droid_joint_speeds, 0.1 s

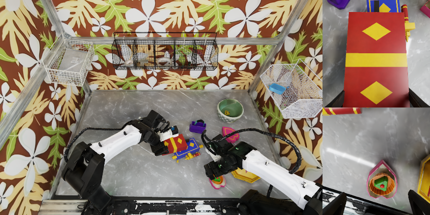R joints 33 66 42 -60 -1 12, 152 -195 78, 7 7 -99, 37 -93 -4, 89. L joints -35 93 65 -39 20 32, 266 45 107, 9 -49 -87, -95 -29 6, 73. Camera -117 59 888, 63 0 -78, 0 -100 0

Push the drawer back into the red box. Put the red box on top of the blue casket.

[0.04, 0.01, 0.02, -0.01, 0.00, 0.01, 0.02, -0.03, 0.04, -0.01, 0.10, -0.05, -0.05, 0.33]
